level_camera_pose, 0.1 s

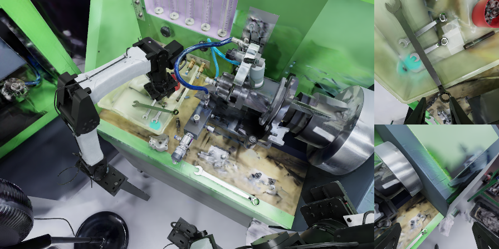R 286 403 0, 77 59 26, 32 0 -95, 95. L -89 699 427, 2 100 1, 83 -2 56, 32. Camera 853, 0 91 41, 100 0 0
R571601250577559526532500405095 L478675357502600501583498556032

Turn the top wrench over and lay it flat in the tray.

R572601250 L475675358501600506600499507032
